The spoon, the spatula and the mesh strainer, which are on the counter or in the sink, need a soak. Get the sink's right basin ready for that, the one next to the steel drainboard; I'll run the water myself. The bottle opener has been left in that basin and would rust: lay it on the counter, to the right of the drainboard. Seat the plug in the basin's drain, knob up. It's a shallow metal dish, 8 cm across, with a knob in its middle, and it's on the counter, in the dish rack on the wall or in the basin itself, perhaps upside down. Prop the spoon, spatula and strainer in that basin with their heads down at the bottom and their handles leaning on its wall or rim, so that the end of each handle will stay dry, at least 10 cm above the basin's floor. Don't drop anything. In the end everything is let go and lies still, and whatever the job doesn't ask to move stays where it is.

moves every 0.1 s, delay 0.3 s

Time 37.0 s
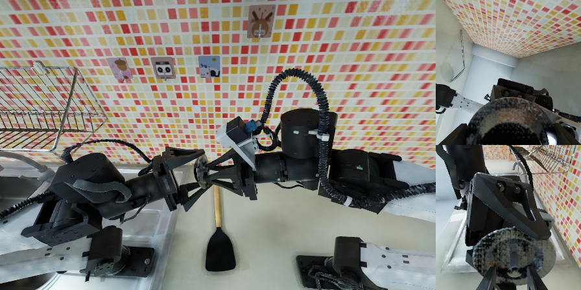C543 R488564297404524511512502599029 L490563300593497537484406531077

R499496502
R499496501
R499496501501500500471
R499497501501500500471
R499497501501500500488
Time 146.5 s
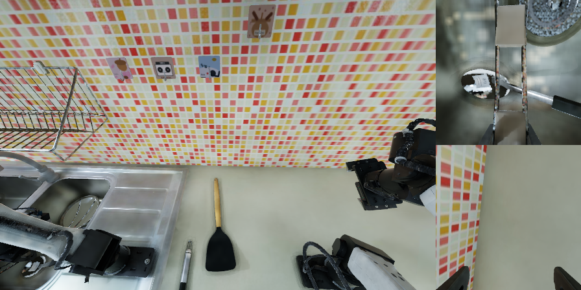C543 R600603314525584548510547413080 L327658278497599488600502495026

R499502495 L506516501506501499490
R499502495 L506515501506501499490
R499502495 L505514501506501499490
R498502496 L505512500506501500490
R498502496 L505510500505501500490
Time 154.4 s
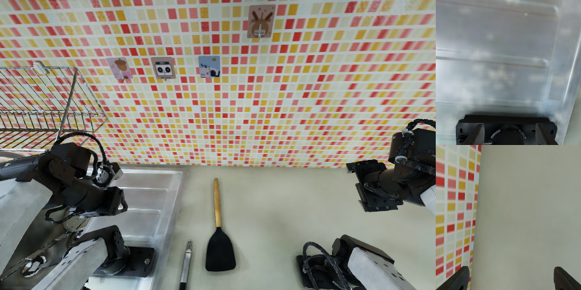C543 R600604312525585546509545411080 L419611300508598518600491504050

L524496521502492503509
L533496524502496503505
L526496523503495503500
L527497521504494503506
L531497519505495503506
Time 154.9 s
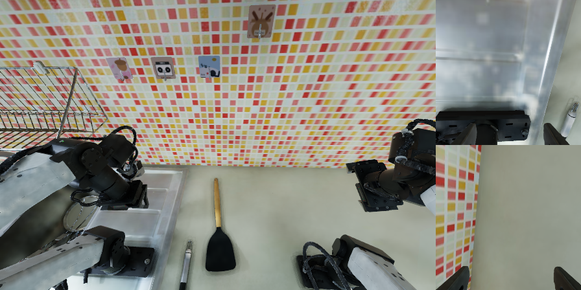C543 R600604312525585546509545411080 L432612302510599503599490502062

L538498518505497503500
L530498517505496502500
L531499515506495502500
L534499513506496502500
L542501511505498502500
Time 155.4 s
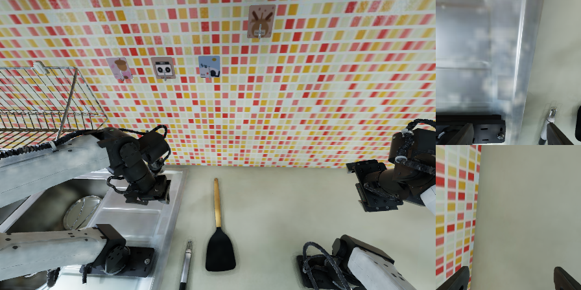C543 R600604312525585546509545411080 L446615306507600496600493501067

L533500511506497501500
L533500510507496501500
L535500507507496501500
L542503506506497502500
L534502507506497501500
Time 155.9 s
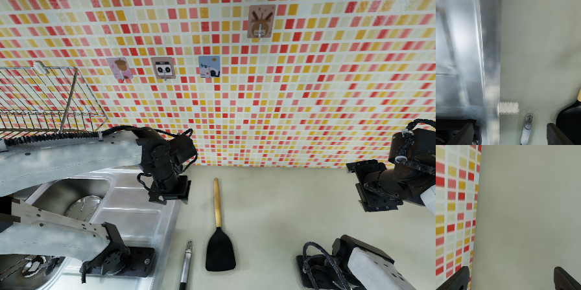C543 R600604312525585546509545411080 L460618307504600493600496502067

L533503505507497501500
L535503503507497501500
L540505501507498501500
L533503503507497501500
L527504504507497500500
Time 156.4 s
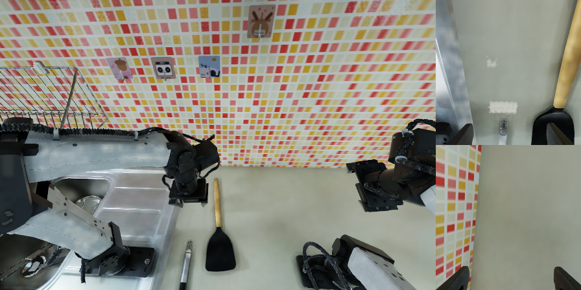C543 R600604312525585546509545411080 L474621306501600492600499502067

L523503504507497500500
L521504504507498500500
L519503503507498501500
L516501505507498500500
L513501506507499500500
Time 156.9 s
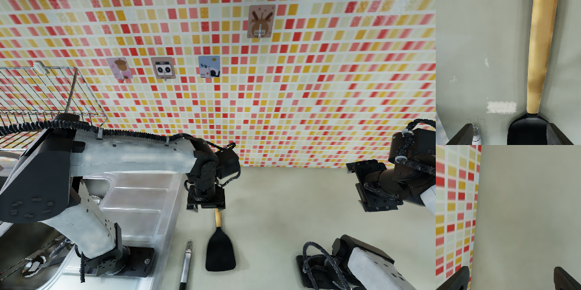C543 R600604312525585546509545411080 L486626304500600492600501503067

L510502506507499500500
L508503506507500500500
L508503506507500500500
L506500506507500500500
L504500506506500500500
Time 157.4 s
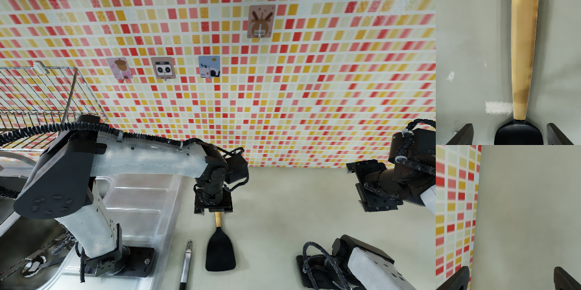C543 R600604312525585546509545411080 L490629303499600493600501505067

L503500506506500500500
L502500506506500501500
L501500506506500501500
L500499505506500501500
L500498505506500501500
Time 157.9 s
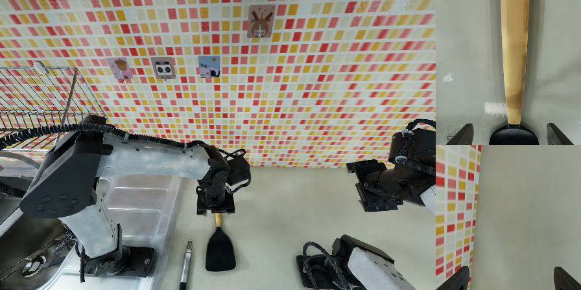C543 R600604312525585546509545411080 L492630303500600493600500505067

L499498505506501501500
L499498505506501502500
L499498505506501502500
L499498505506501502500
L499498505505501501500
L499497504505501501500
L499497504505500501500
L499498504504500501500
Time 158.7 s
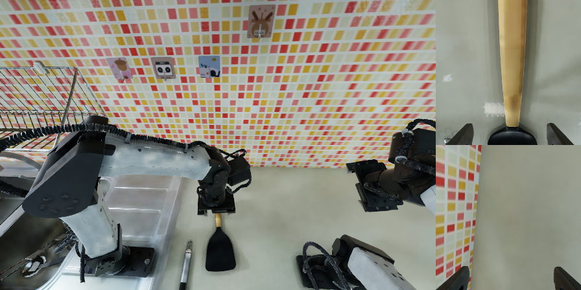C543 R600604312525585546509545411080 L492631304500600494600500505067

L499498504504500501500
L499497503504500501500
L499497503504500501500
L499497503504500501500
L499497503504500501500
L499497503504500501500
L500498503503500500500
L500497503
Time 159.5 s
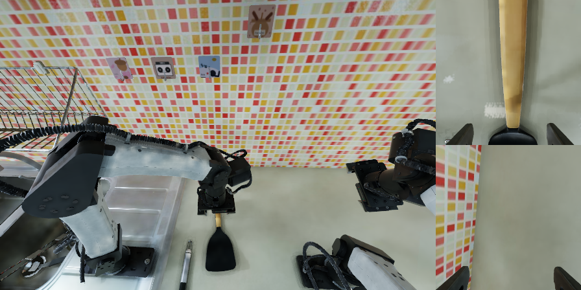C543 R600604312525585546509545411080 L492631304499600495600501505067

L500497503
L500497503
L500497503
L500497503
L500498502
L500498502
L500498501
L501497501
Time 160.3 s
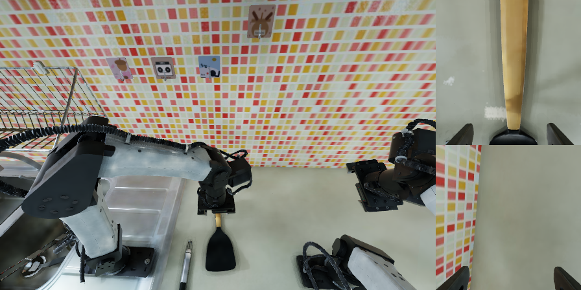C543 R600604312525585546509545411080 L492631304499600497600501505067

L501498500
L501499500
L501500501
L502504501
L502508501
L502513501501499500500
L501519501
L498522500
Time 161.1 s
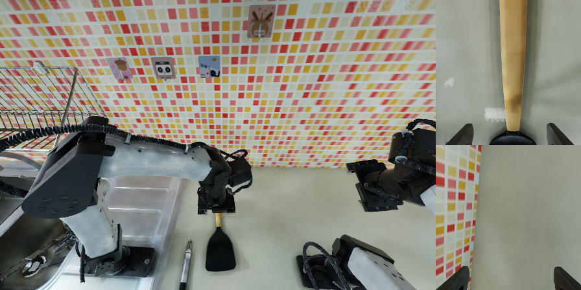C543 R600604312525585546509545411080 L492631305499600498600501505067

L497522499499499502500
L497519499
L497517499
L496515498
L495515498
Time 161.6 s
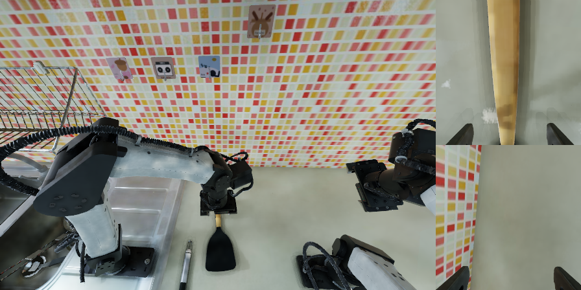C543 R600604312525585546509545411080 L494635306500600499600500506067

L495513498
L495512498
L494510497
L494509497
L493508497499499503460
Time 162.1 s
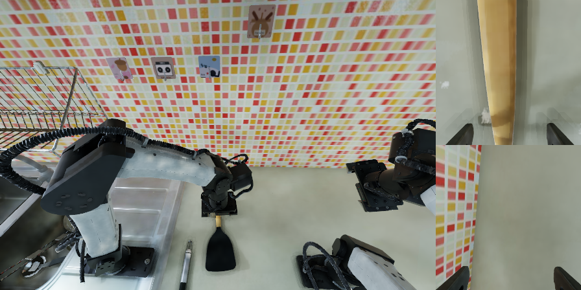C543 R600604312525585546509545411080 L494638306501600499600499506067

L493508497499499503460
L493508497499500503460
L493508497499500503471
L493508497499500503481
L493508497499500503484
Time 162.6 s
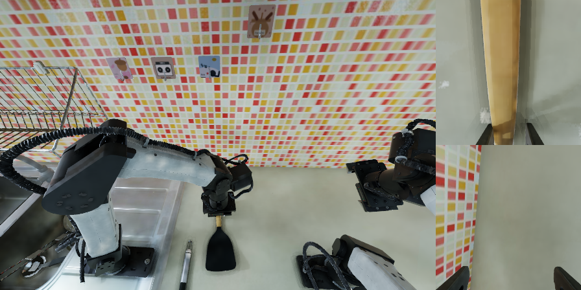C543 R600604312525585546509545411080 L495638306501600500600499507024

L493508497499500503484
L493508497499500503484
L493508497
L493508497
L494507497
L493507497
L493507497
L493507497
L494507497
L494507497
L493501497
L494495497
L493482497
L494469497
L494464497
L498461499
L499466499
L499471498
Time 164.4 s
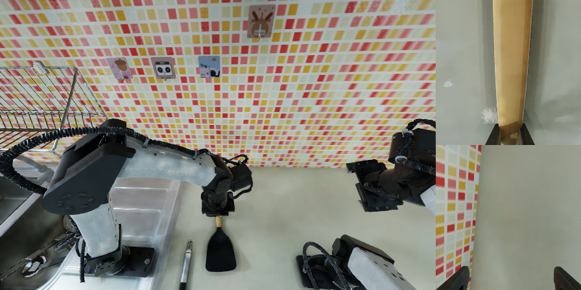C543 R600604312525585546509545411080 L493637306498600499600502507016

L500475499501500497490
L502476500501500496490
L503476500501500496490
L503476500501500496490
L503476500501500496490
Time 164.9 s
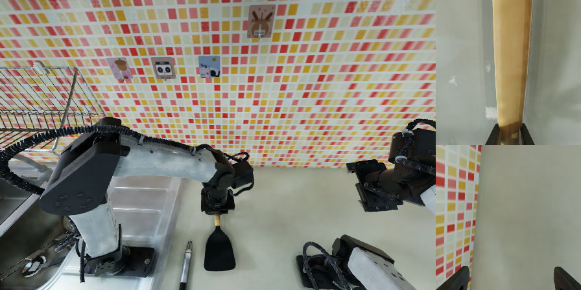C543 R600604312525585546509545411080 L492634305495600498600505507016

L503476500501500496490
L503477500501500496490
L503479501501500496490
L502484500
L502486500
L503486500
L503486500
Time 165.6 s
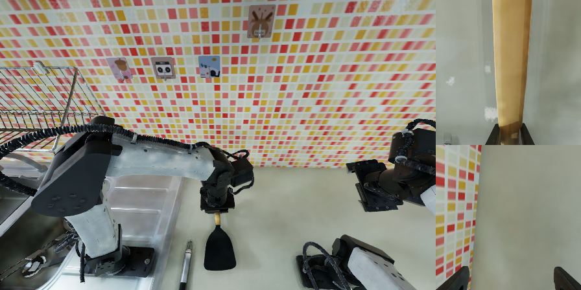C543 R600604312525585546509545411080 L492631305497600498600504507016

L503486500
L503486500
L503486500
L503487500
L502491500
L500496499
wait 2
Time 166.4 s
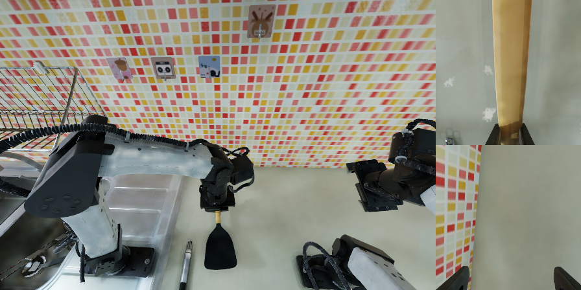C543 R600604312525585546509545411080 L493628306498600499600502507016

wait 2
L495499502500498499490
L489497504500497499490
L476495510501493499490
L462495513502489499490
L461499514502489500490
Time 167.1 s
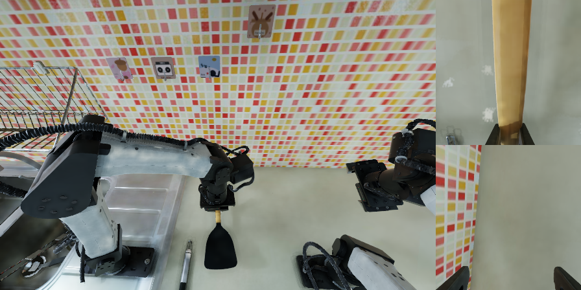C543 R600604312525585546509545411080 L493627306499600500600501507016

L460499514503488500490
L460500514503488500490
L455500515504487500490
L464501515504489500490
L465501513505489500490
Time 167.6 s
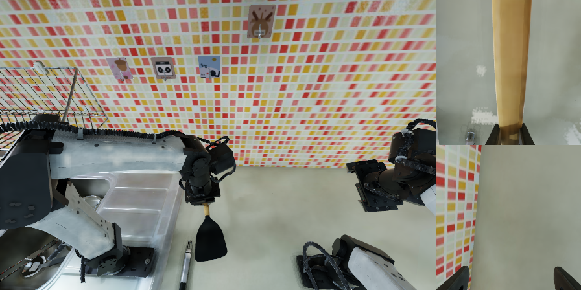C543 R600604312525585546509545411080 L481622310503600502598496519016

L462503512504489500490
L455503512505487500490
L464503512505489500490
L465503510505490500490
L462505509505489500490
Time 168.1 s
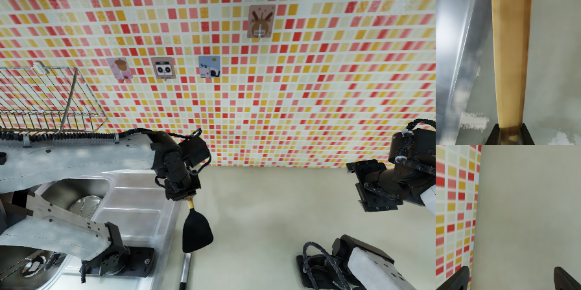C543 R600604312525585546509545411080 L466619314506600508593492535016

L455505509506487500490
L452503509508486500490
L453503508508486501490
L457505506507488501490
L457506504507487502490
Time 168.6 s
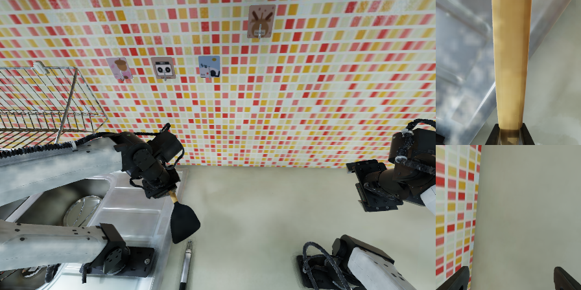C543 R600604312525585546509545411080 L451617317507598517584485553017

L456506502508487502490
L461506501507489503490
L460506500507488503490
L459507499507487504490
L464507499506489504490
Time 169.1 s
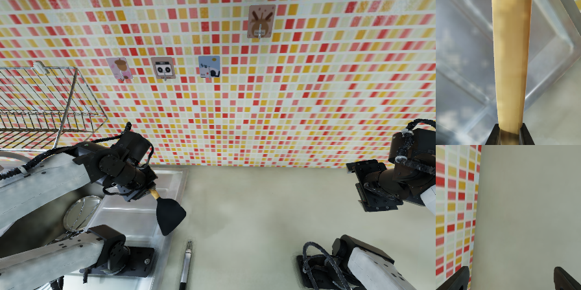C543 R600604312525585546509545411080 L433615318504595530569476568017

L464506498508488505490
L462506497508487505490
L467506497507489505490
L465503496508489506490
L464502495508489507490
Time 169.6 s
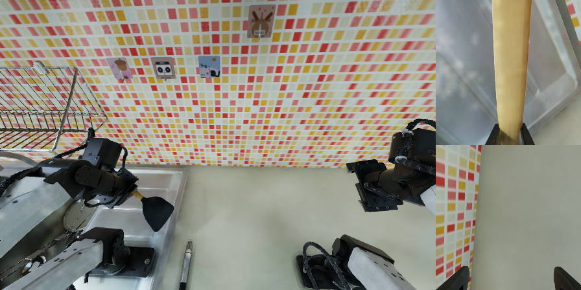C543 R600604312525585546509545411080 L419615316495592539553469579017

L470503496506491507490
L469500496506491507490
L468498496506492508490
L468499496505491508490
L467497498505493509490
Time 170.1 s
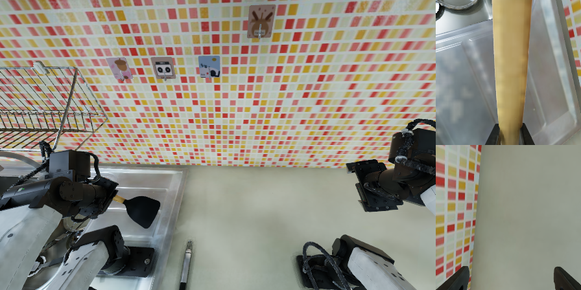C543 R600604312525585546509545411080 L404613311479586546537463585017

L465494501504495510490
L461493502504493510490
L456490505504494511490
L453488509504497512490
L448486510503497513490
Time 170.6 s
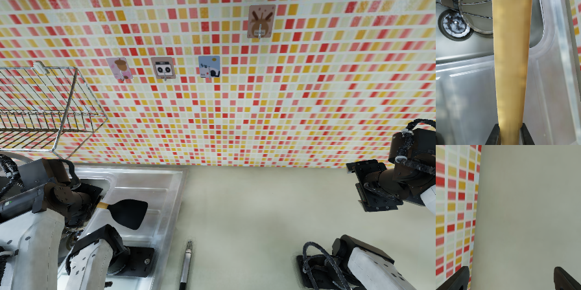C543 R600604313525585546509545411080 L392612303462583541521465591017

L457485513504500513490
L454481515504501514490
L449478515503501515490
L440476513502499516490
L446475514503500516490
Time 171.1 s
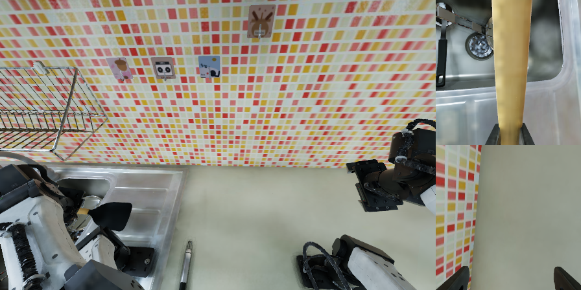C543 R600604313525585546509545411080 L379612299453582532511470595017

L444473514503501518490
L440474513502501519490
L434473511502500520490
L442475511502501518490
L441478510501501518490
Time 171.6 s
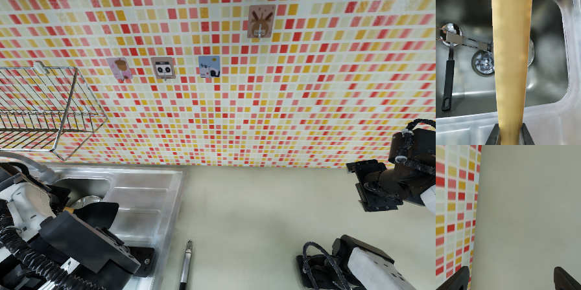C543 R600604313525585546509545411080 L367611299448581527509474596017

L438478510500501519490
L431481509499501520490
L442481508500501519490
L442486507499500519490
L440490506498500519490
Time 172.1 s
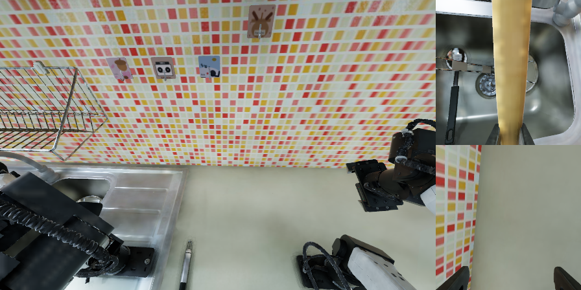C543 R600604313525585546509545411080 L352610300443578524510478597017

L439494505498499518490
L443502504497499518490
L446506505497500518490
L454501505498500517490
L461509503498500515490
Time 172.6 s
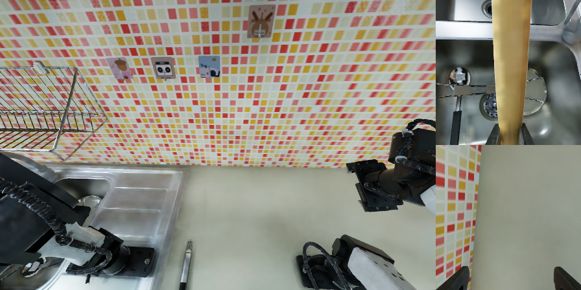C543 R600604313525585546509545411080 L339615301439576520511483598017

L466515502497499514490
L470528501496499512490
L478538500495500510490
L483540500495500509490
L485534502495500510490
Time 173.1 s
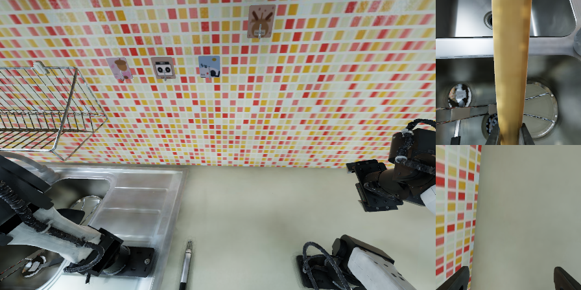C543 R600604313525585546509545411080 L329623302434573516512489599017

L484520504497501512490
L486515504498501512490
L487513503499501511490
L489515502498500510490
L492515502498501508490
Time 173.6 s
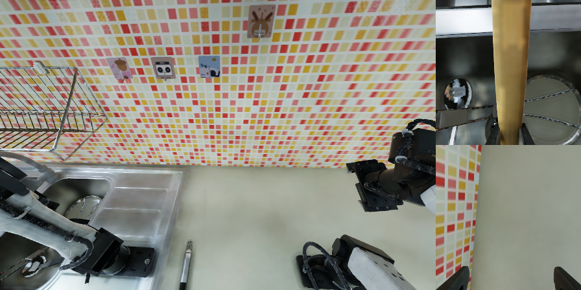C543 R600604313525585546509545411080 L328639301435575511512496599017

L493512501499501508490
L492509501499501508490
L493509500499500508490
L494509500499500508490
L495509500499501507490
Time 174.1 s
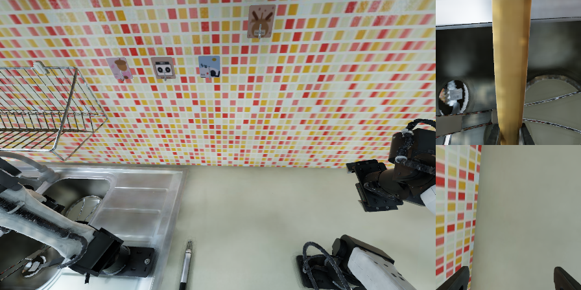C543 R600604313525585546509545411080 L327645302434574510512498599017

L495508500499501507490
L494506500500501507490
L494504500500500507490
L495503500500500506490
L496502499500500506490
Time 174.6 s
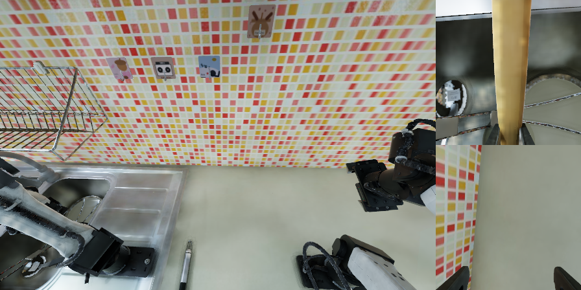C543 R600604313525585546509545411080 L327649302433574509512499599017

L496502500500501506490
L496502499500501506490
L496502499500500506490
L497503499499501505490
L497503499499500505490
L497503499499500505490
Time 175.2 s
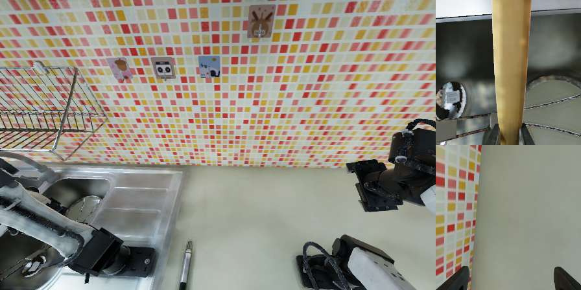C543 R600604313525585546509545411080 L327649302432573509512499599017

L497503499499500505490
L497503499500501505490
L497503499500501505490
L496501500500501505490
L494498501501500506490
L493497501501500506490
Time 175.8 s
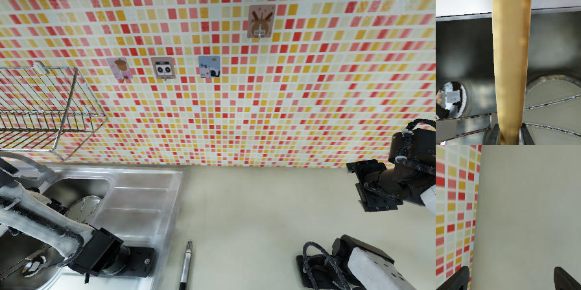C543 R600604313525585546509545411080 L327650302432573509512500599017

L493497501501500506490
L494498501501500506490
L494498501501500506490
L494498501501500506490
L494498501501500506490
L494498501501500506490
L494497501501501505490
L493494502501501506490
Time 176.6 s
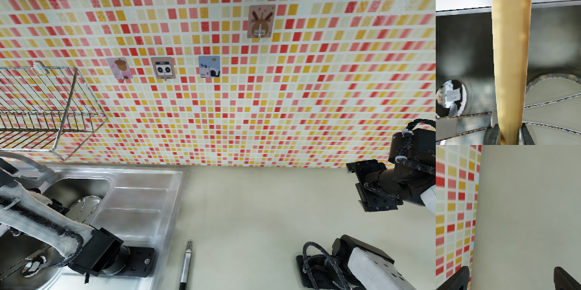C543 R600604313525585546509545411080 L327650301432573508512500599017

L493494502501501506490
L493494502501501505490
L494494502501500505490
L494495502501500505490
L494496502501500505490
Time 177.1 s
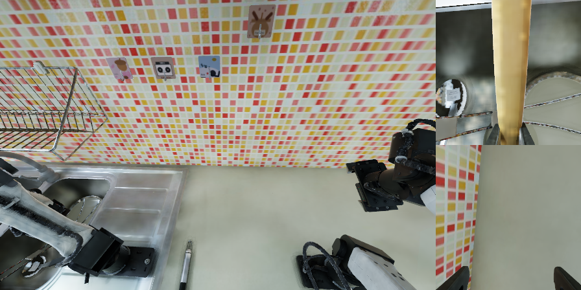C543 R600604313525585546509545411080 L327651301432573508512501599017

L494497501501500505490
L495501501501500504490
L495504501501500504490
L496507501501500503490
L495508502501500503490
L494508503502501503490
L493508503502500503490
L491505504502500504490
L489503505503501504490
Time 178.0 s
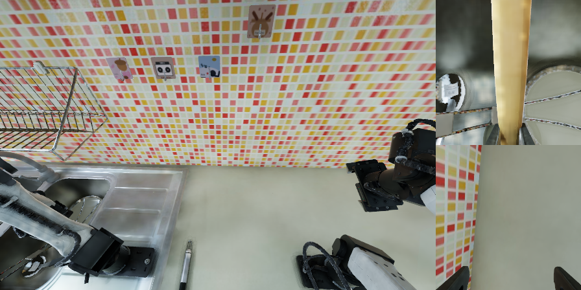C543 R600604313525585546509545411080 L329655301435576507512502599017

L488503505503501503490
L489505505502501501490
L490506504502501500490
L491507504502501499490
L493507503502501498490
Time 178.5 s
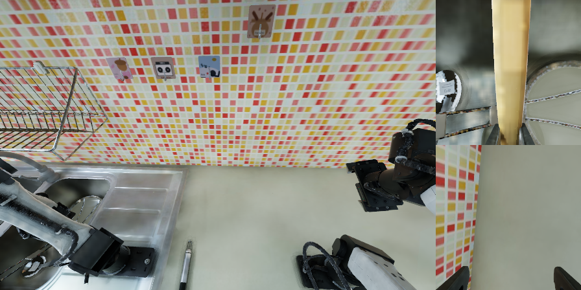C543 R600604313525585546509545411080 L329659301436576506512502599017

L495508503502501497490
L496507503502501497490
L496507503502501498490
L497506502
L497506502
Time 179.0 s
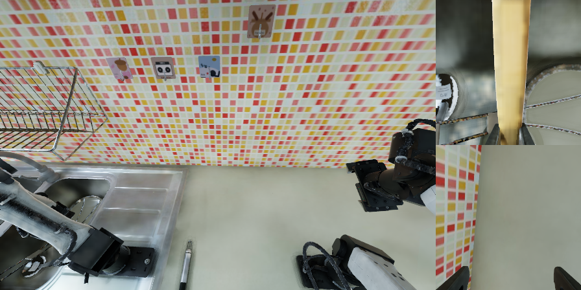C543 R600604313525585546509545411080 L327660302437577506512502599017

L497506502
L497506502
L497506502
L497506502
L498506501
L499506501
L499506501
L499505501
L500504501
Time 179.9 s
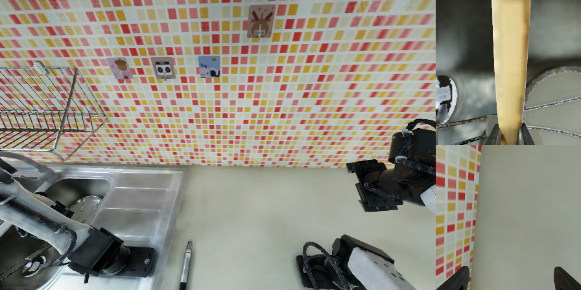C543 R600604313525585546509545411080 L326660302436577506512502599017

L500503501
L500502502
L500502502501501498519
L500502502501501498519
L500502501501501498517
L500501502
L499500502
L498500503
L498500503
L499498502
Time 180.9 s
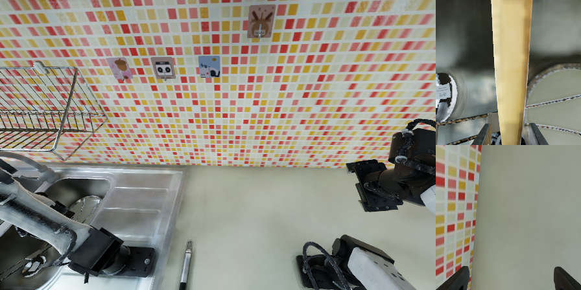C543 R600604313525585546509545411080 L327661302438578506513503599034

L500496502
L506490501
L510484501
L516470497502500499500
L518459494503499498500
L519448489503498494500
L522447483502497489500
L527449476501496483500
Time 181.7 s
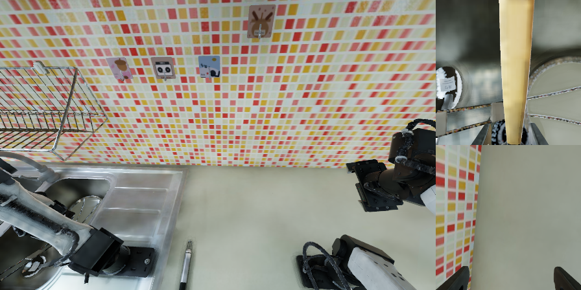C543 R600604313525585546509545411080 L330657300439579505512503599034

L527448472501495479500
L530447472501496478500
L537448473501497477500
L545451474501498477500
L549451475501499478500
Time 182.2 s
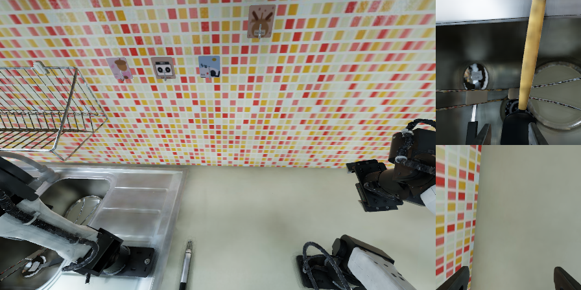C543 R600604313525585546509545411080 L333633293446584503507501600034

L548456479502499481500
L545460482502500483500
L537472489502501486500
L530480494502501490500
L522488498503502493500
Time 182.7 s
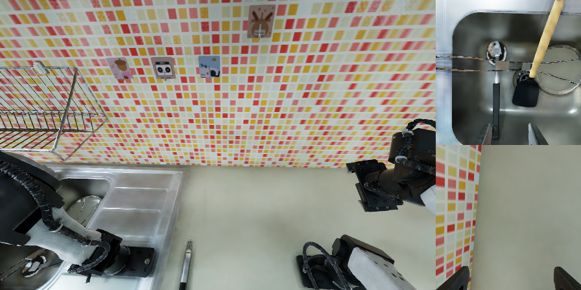C543 R600604313525585546509545411080 L342612283463593500500499600034

L515491500503502497500
L508490501503501500500
L504490503503501501500
L502489503503501502500
L502489503503501502500
